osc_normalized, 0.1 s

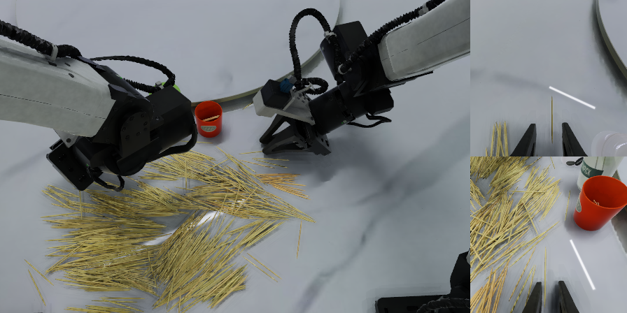R 286 -93 13, -9 78 -62, 99 11 0, 17. L 267 210 44, 47 60 -65, 78 -63 -2, 26. Camera -62 -12 531, 53 -4 -85, -5 -100 2

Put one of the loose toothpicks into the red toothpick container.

[0.002, -0.004, 0.000, 0.000, 0.000, 0.000, 0.64, 0.000, 0.000, 0.000, 0.000, 0.000, 0.000, 0.48]
